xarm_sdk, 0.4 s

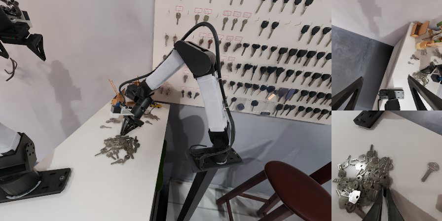R 187 58 17, -40 59 -71, 88 46 -11, 7. L 267 351 307, 45 0 -89, -1 -100 0, 92. Camera -261 11 415, 81 -25 -52, -23 -97 11
right.set_servo_cartesian([186.8, 58.2, 17.3, -171.2, -44.4, 111.7])
right.set_gripper_position(63)
left.set_servo_cartesian([266.8, 350.6, 307.3, -179.9, -26.7, -0.5])
left.set_gripper_position(850)

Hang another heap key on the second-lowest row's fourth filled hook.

right.set_servo_cartesian([191.8, 62.5, 42.3, -176.4, -45.9, 115.4])
right.set_gripper_position(21)
left.set_servo_cartesian([266.8, 350.6, 307.5, -179.9, -26.7, -0.5])
